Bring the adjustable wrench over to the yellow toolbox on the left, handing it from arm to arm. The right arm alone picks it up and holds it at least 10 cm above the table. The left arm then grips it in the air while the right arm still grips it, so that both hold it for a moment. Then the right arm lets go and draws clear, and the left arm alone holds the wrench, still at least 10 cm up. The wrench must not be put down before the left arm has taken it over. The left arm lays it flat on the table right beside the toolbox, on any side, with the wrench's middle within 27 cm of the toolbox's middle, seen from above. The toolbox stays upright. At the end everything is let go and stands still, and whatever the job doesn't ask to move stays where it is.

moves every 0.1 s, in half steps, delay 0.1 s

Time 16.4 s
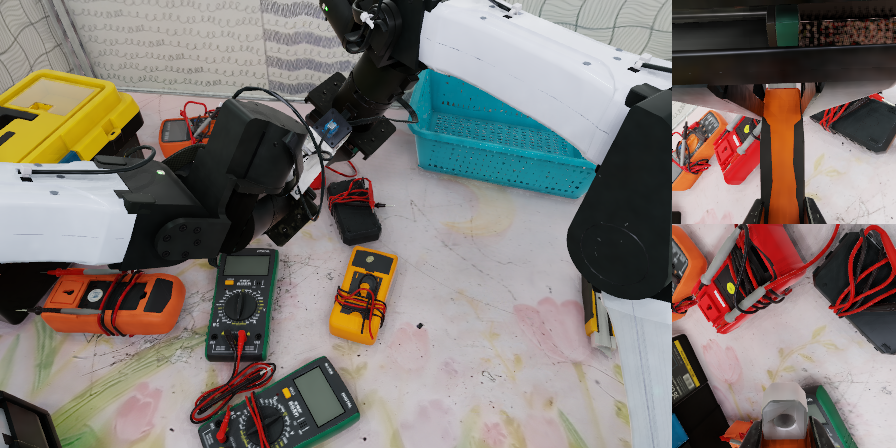C550 R497602367461588526572547449026 L488600353522553581570549448022

L496504500498498502479
L494504499
L496504498
L496504498
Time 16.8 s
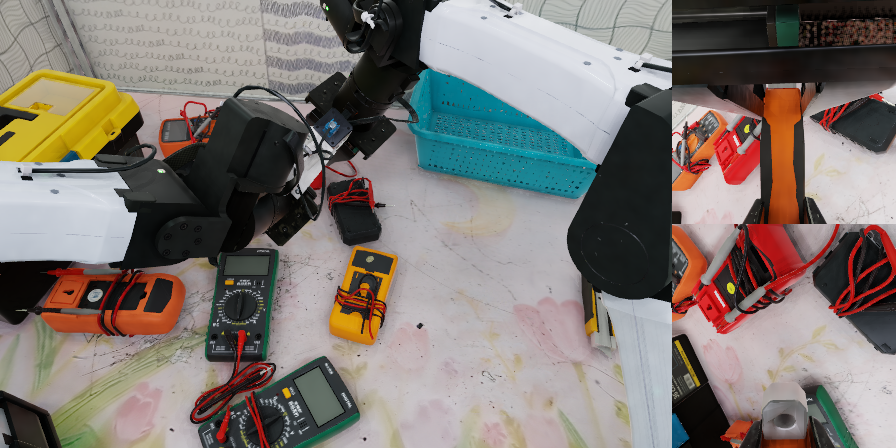C550 R497602367460588526572547449026 L488600353522554581570549448022

L496504498
L496504500
L496504498
L496504498
L498504498
L498504498
L498504498
L498504500
L498504500
L498504498
L500504498
L500504498
L498504500
L498504500
L500504498
L500504498
L500504498
L500504498
L500504498
L500504498
L500504498
L500504498
L500504500
R500500502500500500535 L500504500
R500500502500500500535
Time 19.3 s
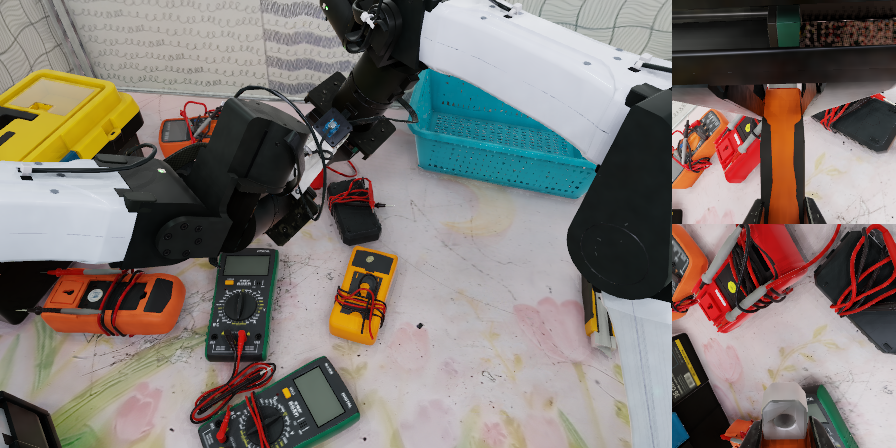C550 R496602367460588526572548449029 L488600353521554581570549449022

R502502500500500500528
R507512491494500497500 L509472507509502491490
R511520487491500493500 L517450515515502483490
R511526487489500493500 L520448516517502482490
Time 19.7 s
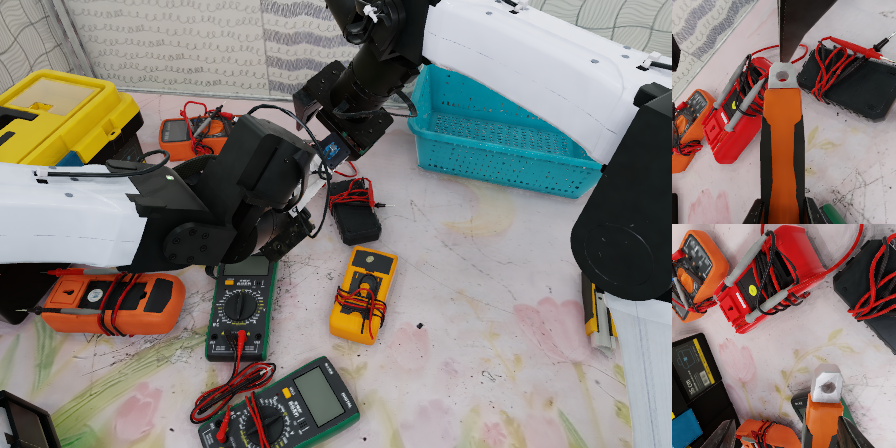C550 R495599369457585530570552452059 L486607351517561577567551445022

R529502487491500493500 L517450515515502483490
R543476488492500495500 L515456513515502485490
R551456491496500496500 L511466511511502489490
R567448486 L509480507507500493490
